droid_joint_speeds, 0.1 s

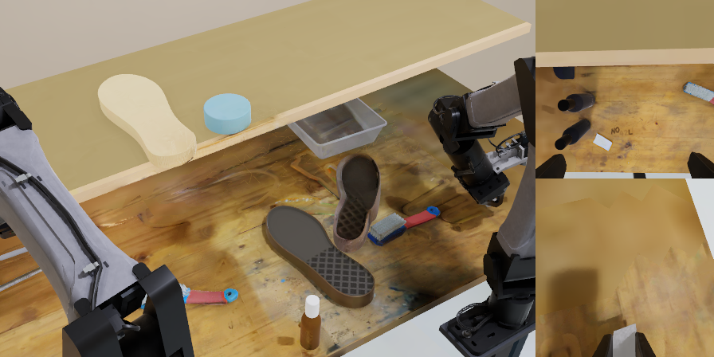R joints -20 89 44 -40 36 82, 199 -480 48, -14 -56 -82, -97 24 0, 18. L joints 13 77 98 -85 6 12, 272 360 310, 44 1 -90, 1 -100 -1, 92. Camera -364 356 854, 66 -39 -64, -51 -86 0

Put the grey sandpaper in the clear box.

[0.22, -0.20, -0.10, 0.32, 0.03, -0.61, 0.86, 0.00, 0.00, 0.00, 0.00, 0.00, 0.00, 0.00]
